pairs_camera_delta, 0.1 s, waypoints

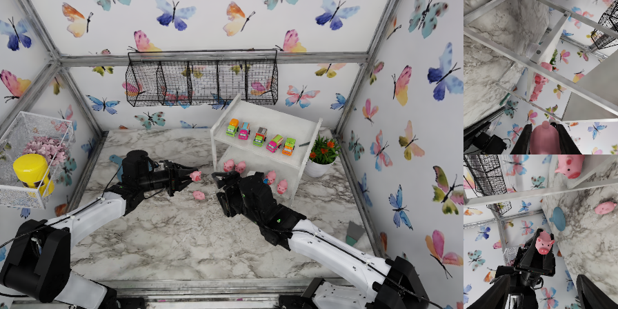R -40 92 746, -64 -31 70, 16 84 51, 69. L -124 63 824, 88 -13 46, 5 -93 -37, 23. Camera 893, 0 -63 -77

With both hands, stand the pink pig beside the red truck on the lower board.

R: position x=-14 y=-15 z=-6 rotation rx=-1.1 ry=-4.7 rz=+3.1 grip=-1 | L: position x=+4 y=-21 z=-27 rotation rx=+6.6 ry=+3.4 rz=-1.9 grip=-3
